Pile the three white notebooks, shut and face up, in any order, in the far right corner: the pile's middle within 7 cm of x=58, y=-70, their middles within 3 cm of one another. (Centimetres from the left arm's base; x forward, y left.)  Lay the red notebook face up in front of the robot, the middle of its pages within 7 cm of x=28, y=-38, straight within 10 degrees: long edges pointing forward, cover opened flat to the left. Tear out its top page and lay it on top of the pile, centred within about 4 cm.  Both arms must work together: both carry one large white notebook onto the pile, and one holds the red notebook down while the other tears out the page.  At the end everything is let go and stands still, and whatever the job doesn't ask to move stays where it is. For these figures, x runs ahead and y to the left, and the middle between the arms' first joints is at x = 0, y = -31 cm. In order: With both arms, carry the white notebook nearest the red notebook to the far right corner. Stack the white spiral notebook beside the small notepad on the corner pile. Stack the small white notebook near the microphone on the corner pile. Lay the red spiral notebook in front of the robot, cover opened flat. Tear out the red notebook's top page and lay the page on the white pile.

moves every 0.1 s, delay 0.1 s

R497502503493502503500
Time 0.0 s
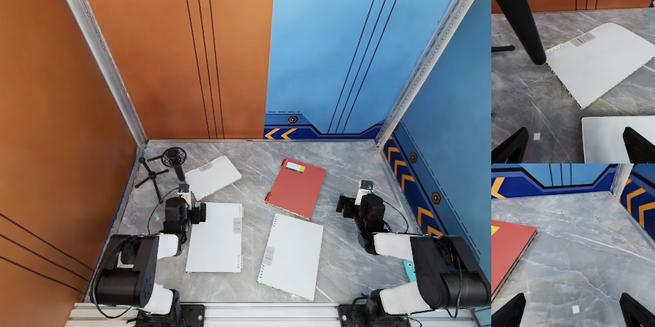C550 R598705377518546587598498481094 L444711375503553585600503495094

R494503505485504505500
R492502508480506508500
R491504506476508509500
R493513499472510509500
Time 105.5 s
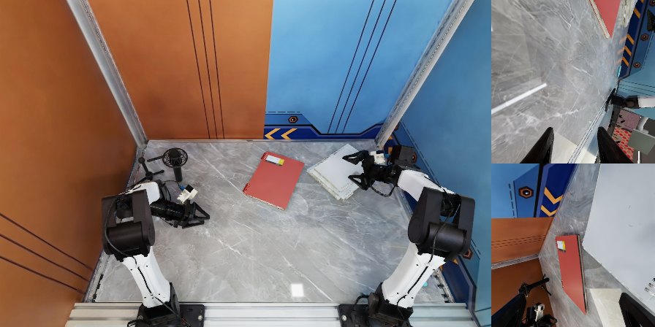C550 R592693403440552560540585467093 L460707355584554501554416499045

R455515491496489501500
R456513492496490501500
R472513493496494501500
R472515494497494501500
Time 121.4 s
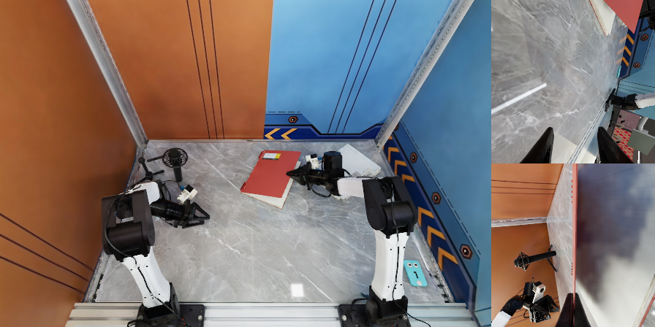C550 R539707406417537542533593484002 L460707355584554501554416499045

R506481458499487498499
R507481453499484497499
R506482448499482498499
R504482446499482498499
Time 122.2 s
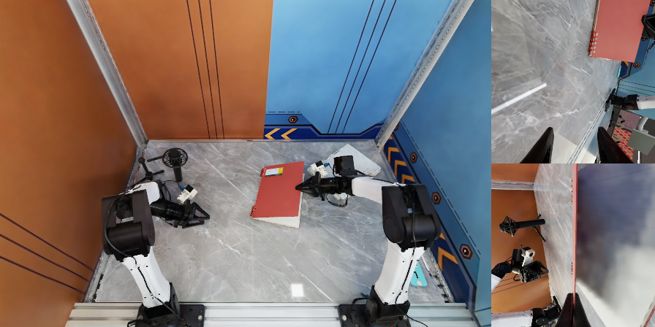C550 R545704385414546521545589490002 L460707355584554501554416499045

R508494439499482499499
R507495441500483499499
R505495453500487500499
R504496458500489499499
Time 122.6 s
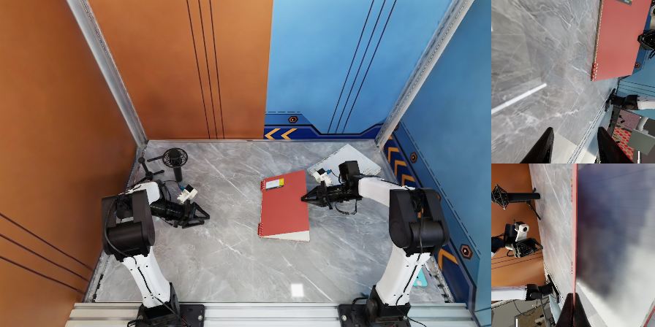C550 R548703372412547509547588496002 L460707355584554501554416499045

R504496462500490499499
R504496465500491498499
R504497468501492498499
R504497471501493498499
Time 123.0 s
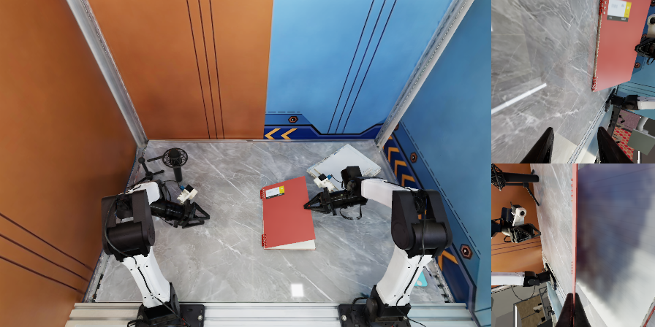C550 R550703365412547502547589499002 L460707355584554501554416499045

R504497474501494497499
R503497477501494497499
R503497477501495497499
R504498478501495497499
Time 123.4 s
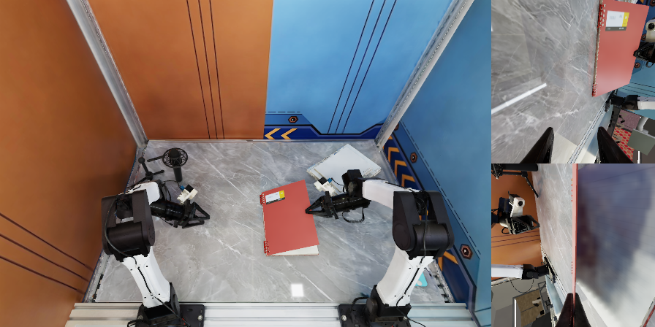C550 R550703361411546499546589501002 L460707355584554501554416499045

R504497479501495497499
R503497483501496497499
R502497485501497497499
R501497487501497497499
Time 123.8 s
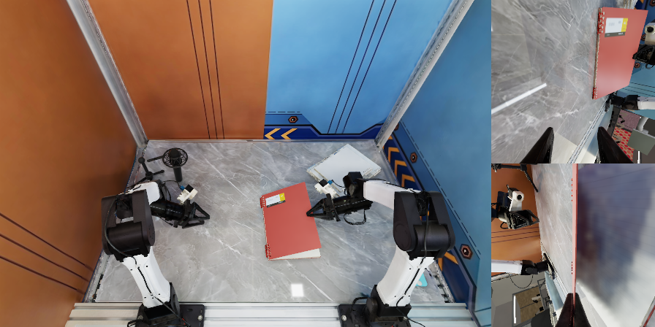C550 R551703358411546497546589502002 L460707355584554501554416499045

R501497487501497497499
R501497488501497497499
R502497489501498497499
R502497489501498497499
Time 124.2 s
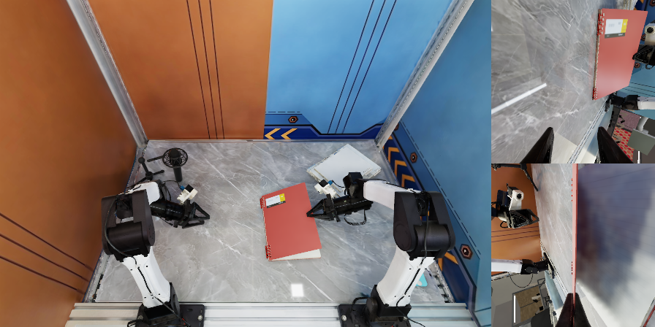C550 R551703358411546496546589502002 L460707355584554501554416499045

R502497489501498497499
R501497489501498497499
R501497489501498497499
R501497489501498497499
R501497489501498497499
R501497489501498497499
R502497492501498497499
R501498496
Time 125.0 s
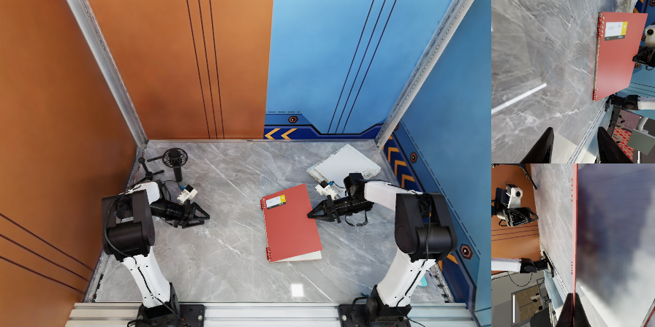C550 R551703356412547496547588502001 L460707355584554501554416499045

hold
hold
hold
R495491499501499499540
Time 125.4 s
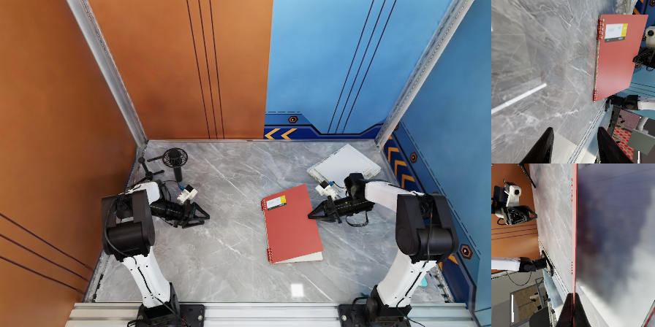C550 R552703356412548495548588503002 L460707355584554501554416499045

R490482499501499499540
R478462499503505502540
R469445499504512505540
R458436499505517507540
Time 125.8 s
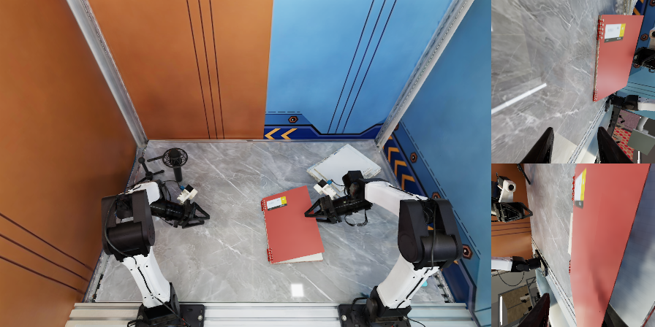C550 R549699354416554497553584509056 L460707355584554501554416499045

R451435503504520508529
R450448508502519509512
R453460510499518509505
R456469511498517509500
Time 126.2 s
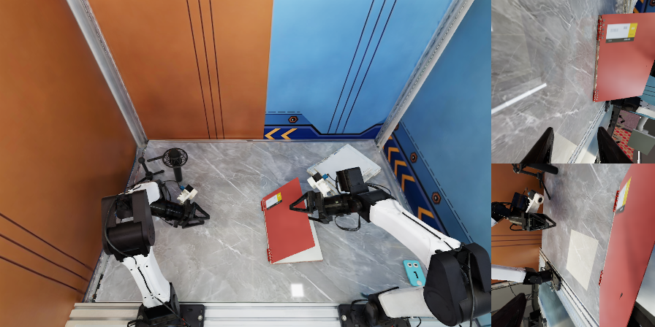C550 R537683350416552512554583513093 L460707355584554501554416499045

R468477511497514508500
R466478510498510508500
R462480509498507507500
R454480506498505507500
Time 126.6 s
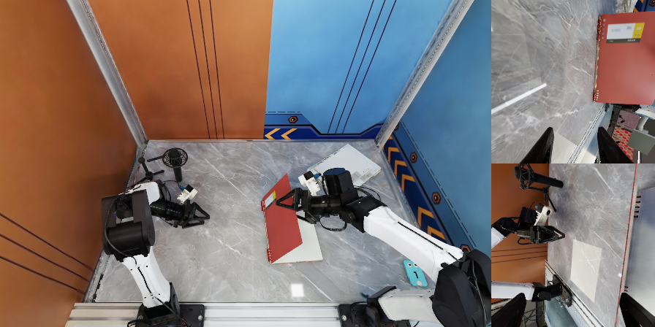C550 R525678351417551522554584506093 L460707355584554501554416499045

R461480506498503507500
R461484509499503508500
R458488509499503508500
R450491507499502508500
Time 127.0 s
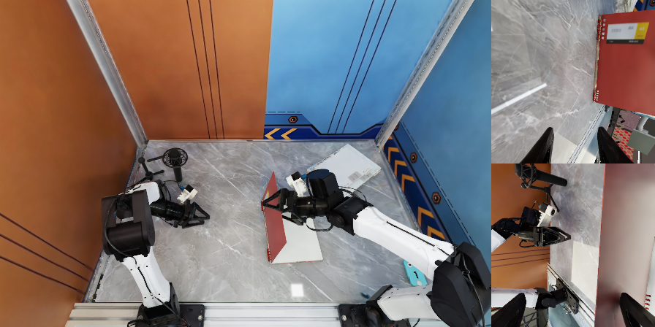C550 R515678350418552523554584505093 L460707355584554501554416499045

R446495504498500508500
R448496506498500509500
R451498507498500509500
R479494508497498509500
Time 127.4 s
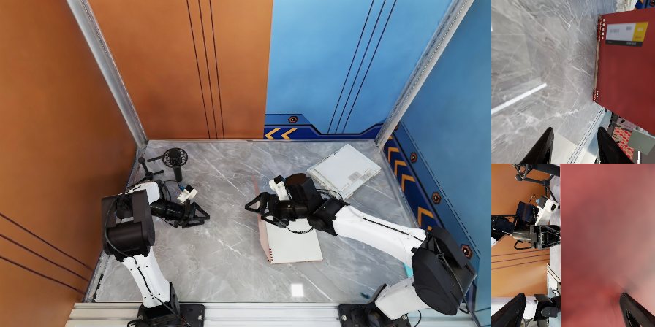C550 R501682349418553521555583504093 L460707355584554501554416499045

R506488509497497509500
R526483509496495509500
R536484505496493508500
R537487496495489507500
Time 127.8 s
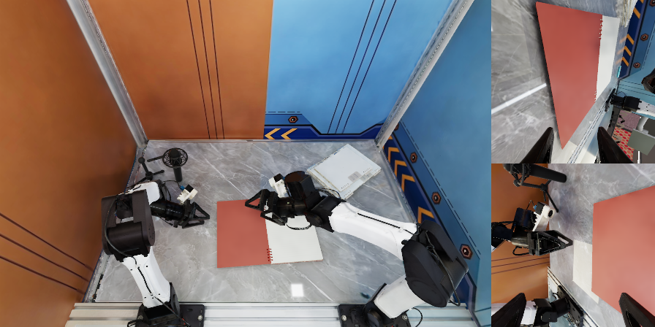C550 R505684354418552522554584502093 L460707355584554501554416499045

R535491490494487506500
R535497489494486505500
R535501488493487505500
R535501488494487506500
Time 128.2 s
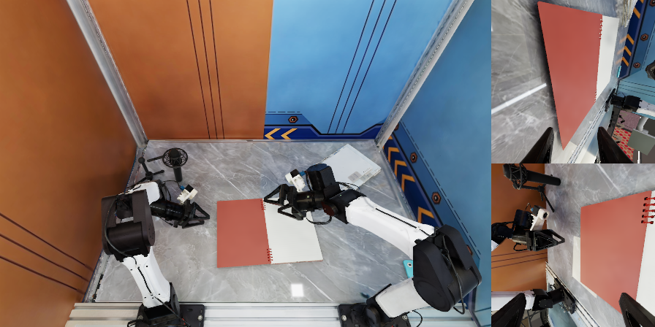C550 R519684356417553517554584503093 L460707355584554501554416499045

R534503489494488506500
R533505490495488507500
R532508492495489507500
R531510494495490507500
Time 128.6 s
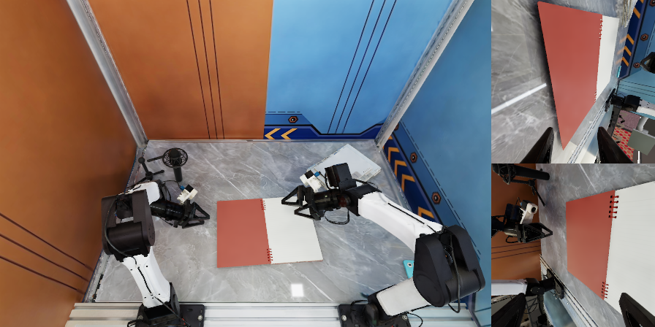C550 R533688356417555511556583503093 L460707355584554501554416499045

R530509497495490507500
R530507499496491508500
R531506500496491508500
R531507498496492508500
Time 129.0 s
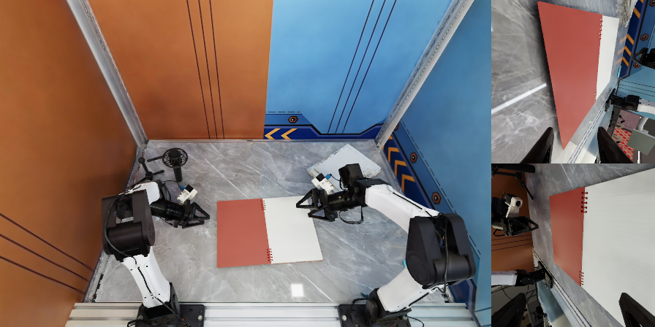C550 R545694357418557505558582504093 L460707355584554501554416499045

R531507498496493508500
R531507499496494509500
R532507500496495509500
R532508501496496508500
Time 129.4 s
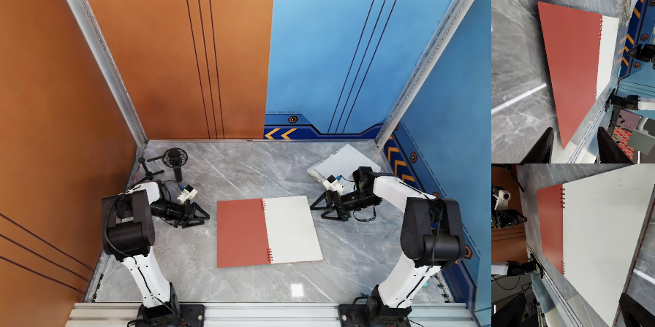C550 R560700358419558499558581506093 L460707355584554501554416499045

R515514499496497507500
R498522497496498507500
R487523497496500506500
R483524499496501506500
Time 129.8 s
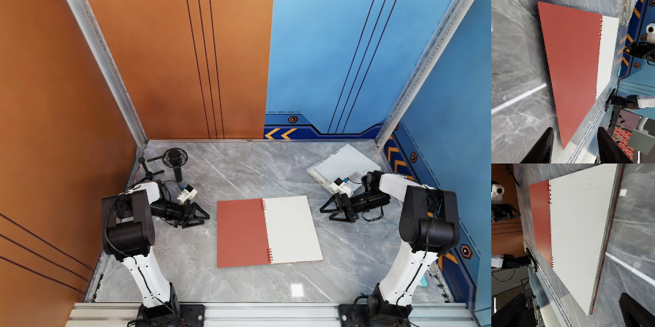C550 R568705359418557496557582508093 L460707355584554501554416499045

R485520503496503506500
R487518505496504506500
R489514505495505506500
R490511504495505507500
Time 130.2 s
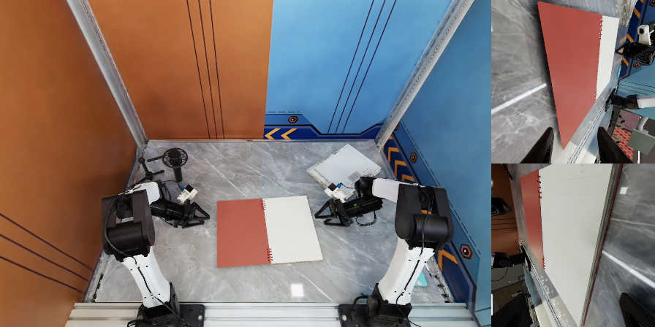C550 R564713357418557493557582511093 L460707355584554501554416499045

R489507504495505507500
R488505503494505507500
R486504502494505506500
R483502501494504506500
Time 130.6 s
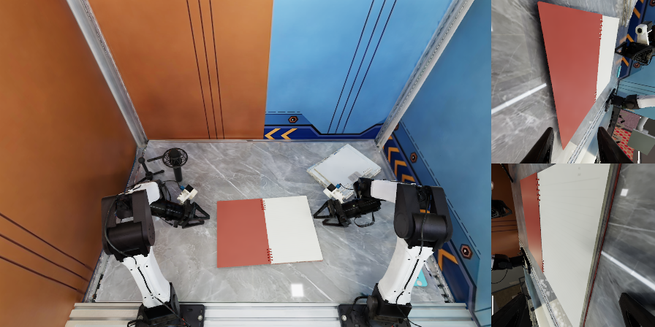C550 R564714358418556495556582511093 L460707355584554501554416499045

R480502499494504505500
R479502498494503504500
R483502499494503504500
R485502500494504503500
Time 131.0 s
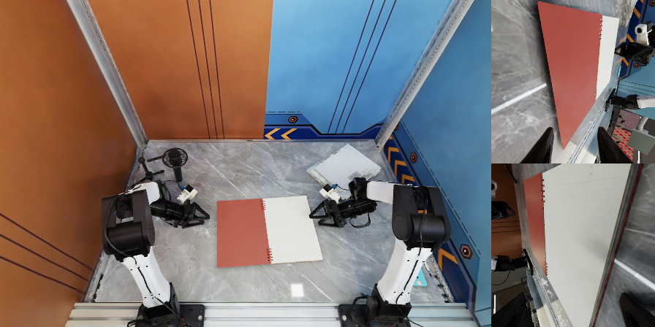C550 R559714358416555495554583511093 L460707355584554501554416499045

R487502500494504503500
R485502499495503503500
R487502499494503503500
R487502498494503503500
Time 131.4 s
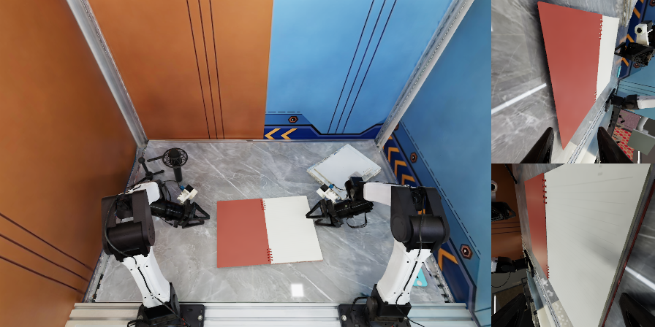C550 R556714358416555495554584510093 L460707355584554501554416499045

R487502498494503503500
R487502498494503503500
R490501498494503503500
R494501498494503503500
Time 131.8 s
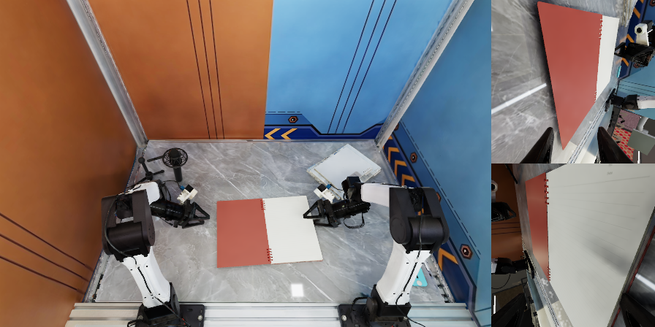C550 R554714358416555495554583510093 L460707355584554501554416499045

R495501498494503504500
R495501498494503504500
R494501498494503504500
R494501498494503504500
R495501498494503504500
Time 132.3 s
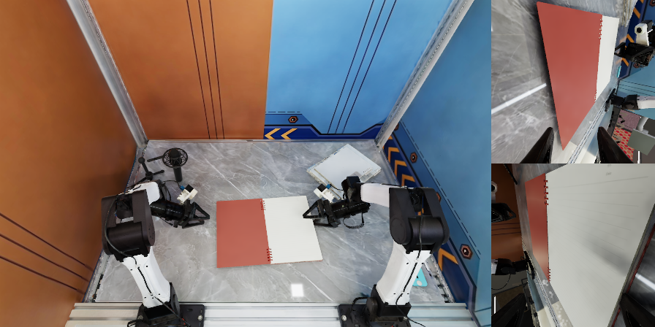C550 R554714358417555495554583510093 L460707355584554501554416499045

R494501498494502504500
R494501498494502504500
R495501498494502504500
R495501498494502504500
R494501498494502504500
R495501498494502504500
R494501498494502504500
R494501498494502504500
R492499498494502505500 L499504496500499499496
R490497497494502506500 L498508492500498499500
R488496497494502507500 L498512488500497498500
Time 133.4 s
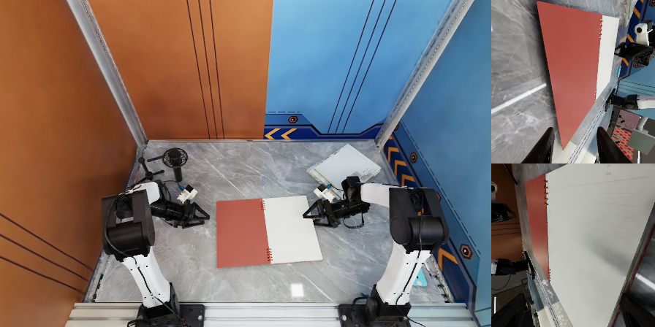C550 R554714358417555496554583510093 L461708355584554501554416499042

R486494497494502508500 L496512489501496498500
R485493497494502509500 L496511492503495497500
R484491497493502510500 L496510493504495497500
R484489497493503511500 L500513497504497498500
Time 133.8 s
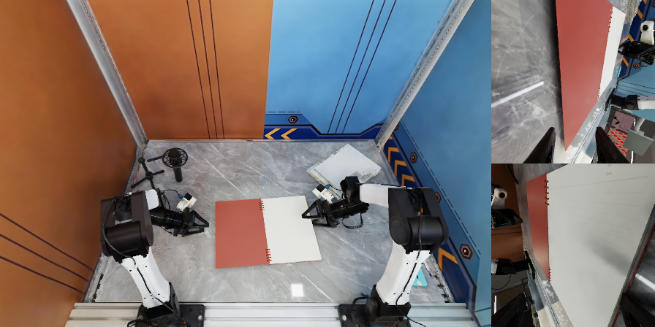C550 R553714358416554495554584510093 L460712349585553502552415504041

R484487497493503512500 L504517502504498499500
R484484497493503514500 L506517505505499499500
R483481498494502515500 L507519505503499499500
R483478498494502516500 L507518503
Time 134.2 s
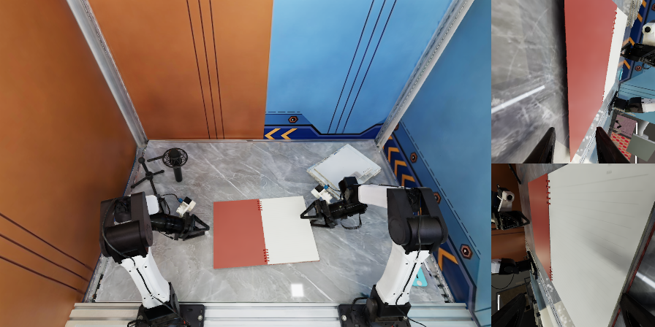C550 R551714357415553495552585509093 L460716349585552505552415502041

R482475499494502517500 L506517502
R483474499494503518500 L505513501
R484473500494503517500 L506510501
R486474500494502516500 L508507500
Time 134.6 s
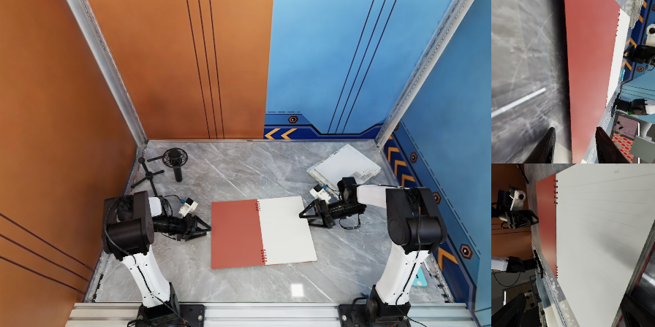C550 R549712357412548494547588508093 L461719350585552507552415500041

R488475501495502514500 L510506499
R490477502495502512500 L513506498
R491479502496502511500 L514505499
R491480502496502511500 L510505499
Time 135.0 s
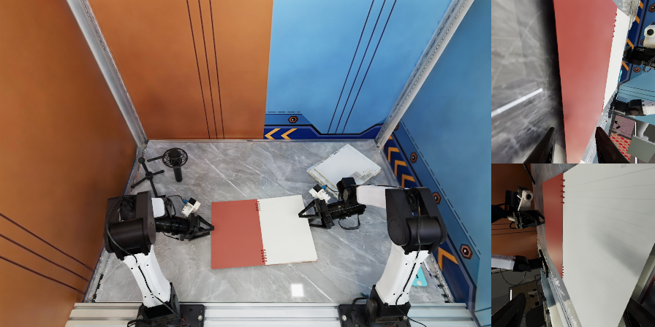C550 R548710356411544494544590507093 L465719350586550506550413501041

R491480502496502510500 L508505500
R491480502496502510500 L507505501
R491480502496502510500 L508505501
R492481503496502510500 L506505501
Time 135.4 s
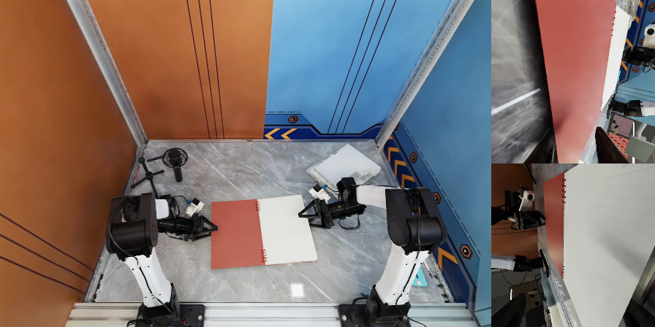C550 R548710356411544493544590508093 L467719350587549506549413502041

R492481502495502510500 L506505501
R493483503496502510500 L507505501
R493484503497502509500 L506505501
R493484503497502509500 L503504500
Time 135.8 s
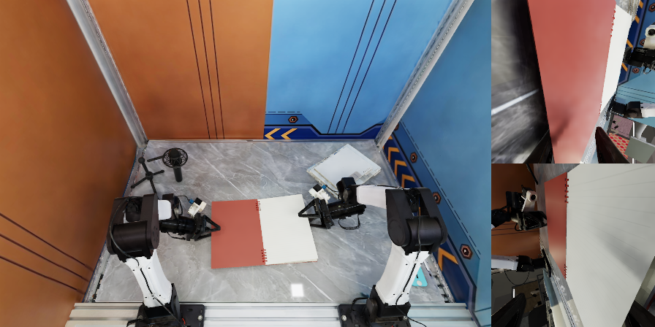C550 R547709356410543493542590506093 L470719350587550506549413502041

R494485503497502508500 L500504500
R494485503498502508500 L499504500
R494485503498501508500 L499504500
R494486503498501508500 L499504500
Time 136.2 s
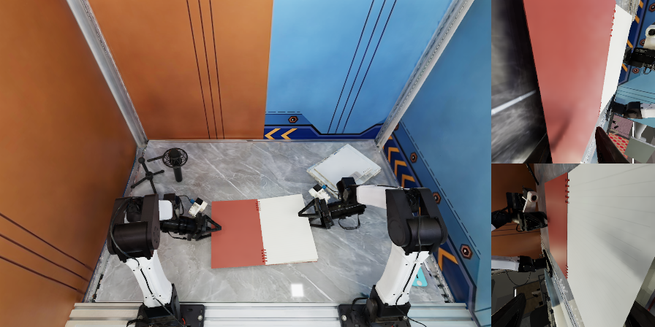C550 R547709356410542493542591505093 L471719350587550506549413503041

R494486503498501508500 L499504500
R494486503498501508500 L499504500
R494486503498501508500 L499504500
R494486503498501508500 L499504500
R494486503498501508500 L499504500
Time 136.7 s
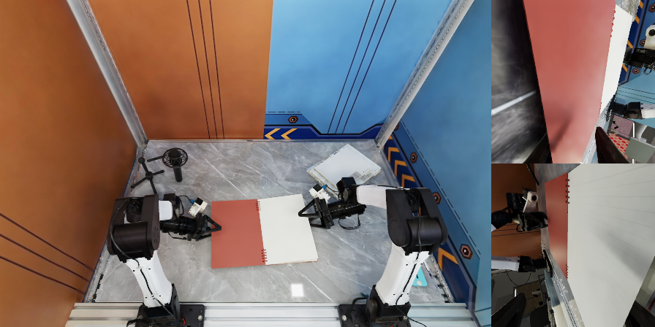C550 R547709356409542493542591505093 L471719350587550506550413503041

R495488503498501507500 L499504499
R496490502498501506500 L499504499
R497494501498501504500 L499503499
R498497500498501503500 L499504499
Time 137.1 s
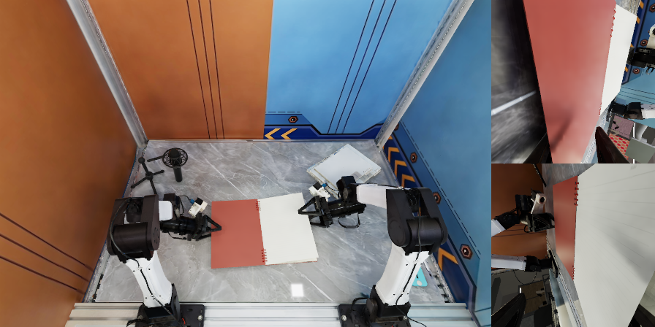C550 R546706357408538494538593505093 L471719350586550506550413503041

R498498500 L499503499
R499498500 L499504499
L499504499
L499504499
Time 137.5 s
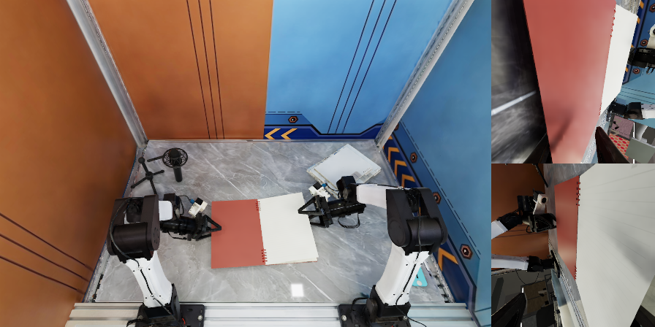C550 R546706357407537494537593503093 L471719350586550506550413502041

R500503500500500501460 L499501498500500495460
R502506500500500502460 L499498498500500490460
R503510500500500502460 L500493498500500483482
R504513499500500502460 L497499497501502484492
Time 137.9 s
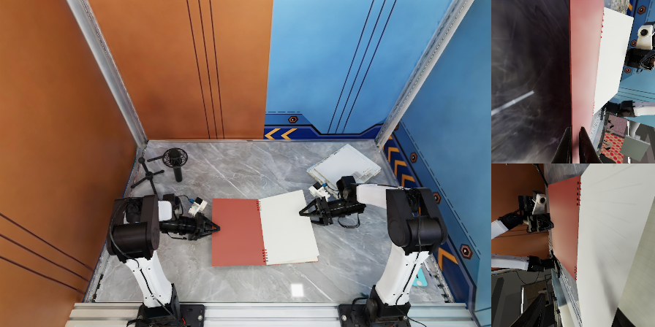C550 R546705357407536494536593504050 L471716350591542508542409502008

R505517499499500501460 L497503497501502490494
R506519498499500501474 L496505497500502496500
R507519498499500501490 L496507497
R507519498 L496509498499502504500
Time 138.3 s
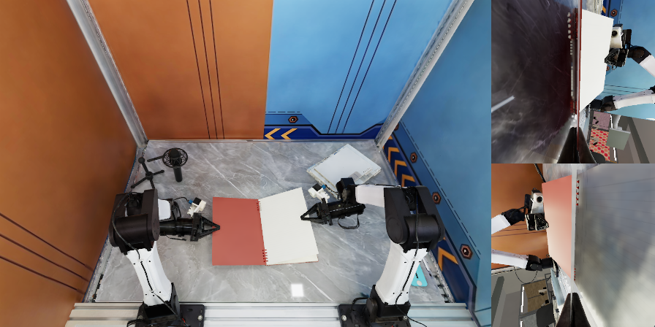C550 R546708357407536493536593503001 L472713350596527508527404501003

R505515499 L495512498499502505500
R504513499 L494513498499501506499
R510513499 L493516498499501508499
R516513500 L492520498499501510499
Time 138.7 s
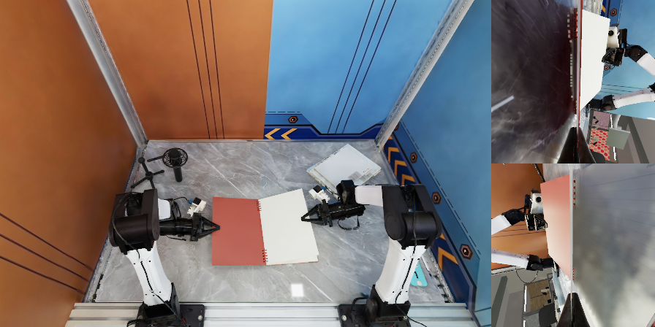C550 R547710357406534493534594502001 L472713350596527508527404501002

R525514500 L491524498499501513499
R534514501 L488528498499501516499
R542513502503500497500 L485530498498501518499
R548512503504501496500 L481533499498500520499
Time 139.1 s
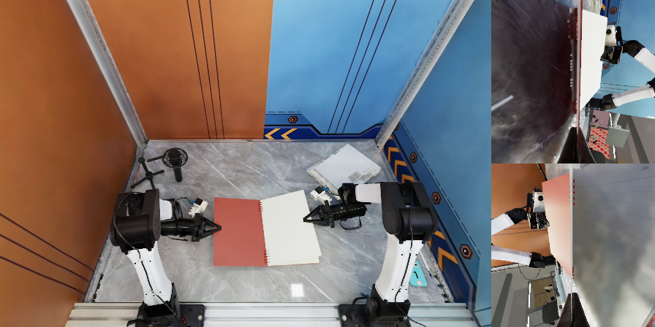C550 R549711356405531491531595501001 L473714350596526507526404500002

R554510505504501494500 L478533499498500521499
R559509506505502493500 L476533500498499521499
R539509498502499495500 L479531499498500520499
R519510486499493496500 L484524498498500515499
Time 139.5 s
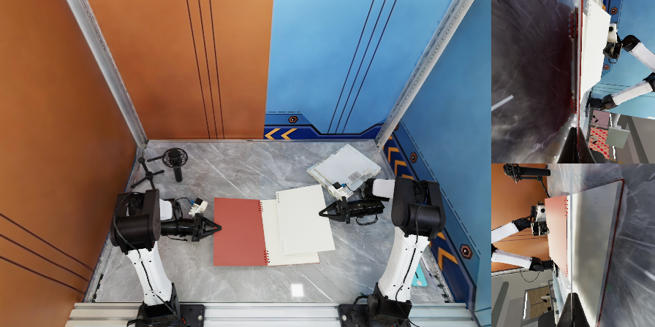C550 R564710362405532500532595503001 L473714350596527507527404501003

R512510484497492496500 L487518498499501511499
R515508487497493496500 L489514498499501508499
R513504488497494496500 L494505500500501502499
R511500488496495497500 L501496501501501496499
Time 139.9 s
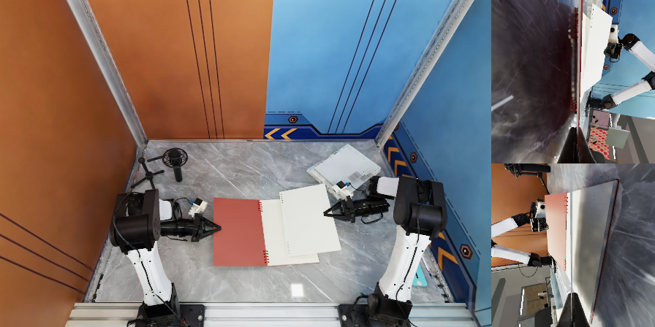C550 R569708361406533498533594506001 L473714350596527507527404501003

R507502488496496497500 L501497501500501496499
R505503489495497498500
R504504490495498498500
R504504490495498499500 L499501501
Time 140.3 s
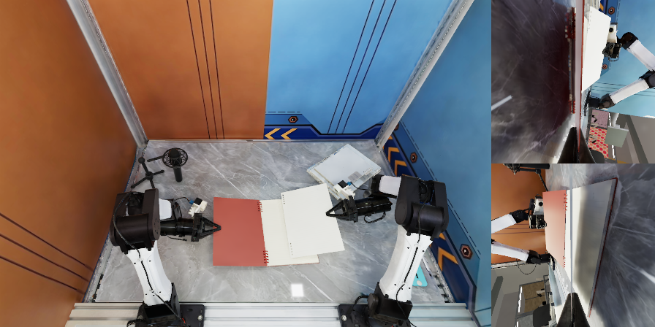C550 R570708361406534496534594507001 L473713350597525507525403500002

R504504491496498499500 L499502501
R504504491496498499500 L499501501
R504504491495498499500 L499501501
R504504492495498498500 L499501501
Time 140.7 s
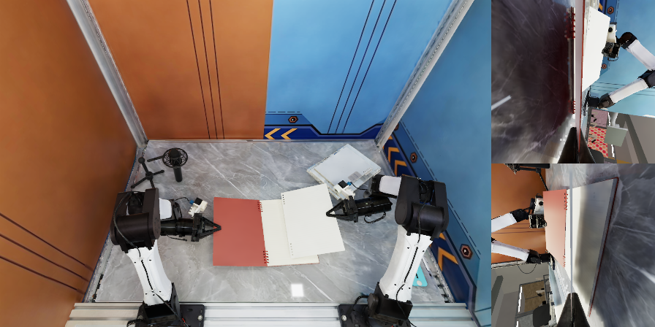C550 R570708360406534496534594507001 L473713350597525507525403500002

R504504492495498498500 L499501501
R504505492496498498500 L499501501
R504504492496499499500 L499501501
R504504492495499499500 L499501501
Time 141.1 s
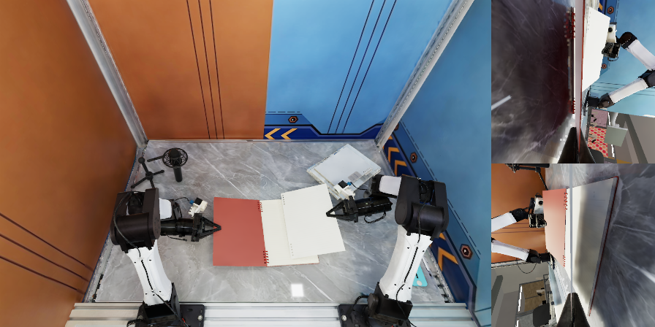C550 R570708360406534496534594507001 L473713350597524507525403500002

R503504492495499499500
R503504492495498499500
R503504492495498499500
R503504492495499499500
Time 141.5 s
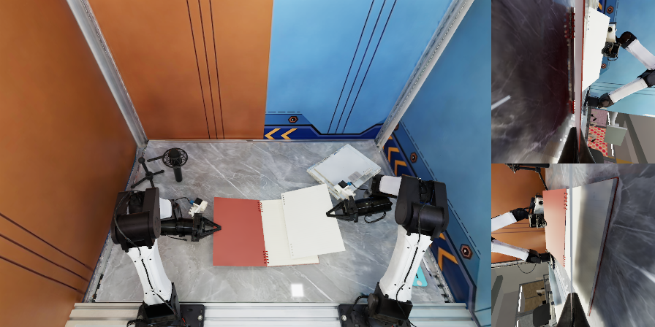C550 R570707360406534496534594507001 L473713350597524506524403500002

R503505492496499499500
R503505492496498499500
R503505492496499499500
R510492497496504501500 L500501500500500501535
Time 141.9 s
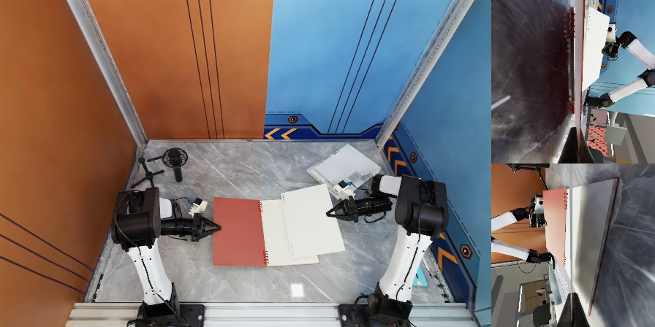C550 R570707360406534496534594507001 L473713350597524506524403500002

R516478501496510503500 L500501500500500501535
R518472503496513505500 L500499501500499500523
R523467510496518506500 L500497501
R525469514495521508500 L501496502
